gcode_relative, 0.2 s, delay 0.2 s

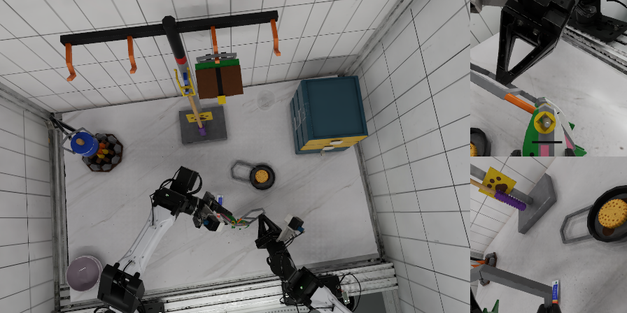R 267 -163 141, 91 24 -35, -13 -63 -77, 4. L 284 -48 156, -44 -80 -42, -79 56 -25, 27. Camera 283 -74 1164, 19 -3 -98, -14 -99 0

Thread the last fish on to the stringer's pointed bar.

T1 G91 G1 X-0.1 Y-0.1 Z-0.5 A0.0 B0.0 C0.0 S0.0
T2 G91 G1 X-1.7 Y-5.2 Z-7.8 A-0.5 B-0.7 C0.2 S16.8
